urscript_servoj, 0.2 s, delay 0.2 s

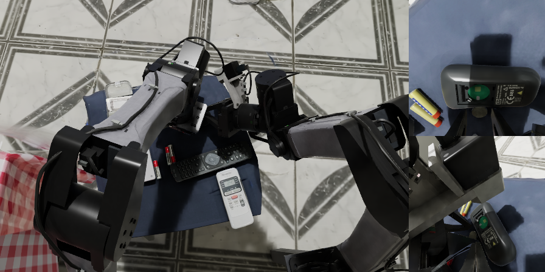R joints 14 111 40 34 -41 20, 369 -16 41, 42 79 -45, 45 -61 -65, 0. L joints -29 122 86 -49 -3 -1, 366 38 11, 10 2 -100, -47 -88 -6, 31. Camera 97 31 716, 31 -5 -95, -17 -98 0
servoj([0.2518, 1.9317, 0.6968, 0.5987, -0.7149, 0.3457]) # right
rq_move(255) # right
servoj([-0.5119, 2.1294, 1.5034, -0.8542, -0.0500, -0.0168]) # left
rq_move(169) # left

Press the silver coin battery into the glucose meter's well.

servoj([0.2494, 1.9314, 0.7143, 0.5914, -0.6935, 0.3419]) # right
servoj([-0.5141, 2.1609, 1.4996, -0.8539, -0.0569, -0.0185]) # left
